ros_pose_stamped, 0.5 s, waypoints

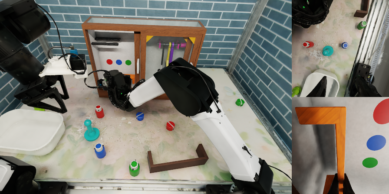R 480 75 95, 98 -6 -18, 18 -1 98, 8. L 151 194 248, 5 -35 -93, -96 -28 6, 51. Camera -118 -12 522, 74 -2 -68, 1 -100 3
right_pose: {position: {x: 0.4796, y: 0.0747, z: 0.0954}, orientation: {x: 0.560, y: 0.525, z: 0.439, w: 0.467}}
right_gripper: {position: 0.0078}
left_pose: {position: {x: 0.1515, y: 0.1935, z: 0.2477}, orientation: {x: 0.791, y: -0.584, z: 0.125, w: 0.131}}
left_gripper: {position: 0.0514}

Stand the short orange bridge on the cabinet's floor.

right_pose: {position: {x: 0.4821, y: 0.0823, z: 0.0825}, orientation: {x: 0.551, y: 0.533, z: 0.448, w: 0.460}}
right_gripper: {position: 0.0000}
left_pose: {position: {x: 0.1515, y: 0.1935, z: 0.2477}, orientation: {x: 0.792, y: -0.584, z: 0.124, w: 0.131}}
